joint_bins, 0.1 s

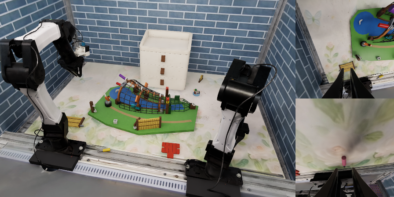R joints -21 81 41 -64 5 -14, 134 -374 48, -25 1 -97, -13 -99 2, 32. L joints 7 79 77 -74 6 22, 272 326 209, 24 -7 -97, -27 -96 1, 16. Camera -467 -153 704, 77 15 -62, 20 -98 0

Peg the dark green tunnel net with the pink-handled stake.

128 128 128 128 128 128 87 128 128 128 128 128 128 42
